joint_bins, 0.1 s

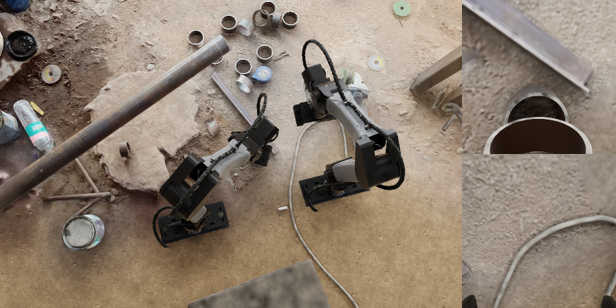R joints 6 75 46 -55 1 9, 216 -212 117, 9 -1 -100, -6 -100 0, 87. L joints -58 87 42 -28 -1 -26, 160 -17 72, 17 -24 -96, -53 -84 11, 58. Camera -210 167 1445, 27 -7 -96, -25 -97 0

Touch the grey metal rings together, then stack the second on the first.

128 128 128 129 129 128 241 127 130 127 131 128 128 46
